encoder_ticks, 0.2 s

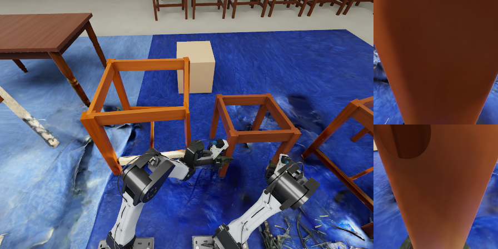R joints -58 129 42 66 -41 -12, 335 -499 92, 93 -25 -26, -26 -96 -2, 36. L joints -42 124 61 52 37 1, 330 -257 183, 17 -97 -15, -98 -19 10, 37. Camera -68 -62 879, 65 -1 -76, -3 -100 -1
1392,3511,2530,2799,1586,1907,36,1566,3460,2746,2640,2474,2058,37

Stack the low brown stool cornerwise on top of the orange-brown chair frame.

1392,3450,2529,2826,1570,1961,0,1563,3425,2741,2645,2455,2081,0
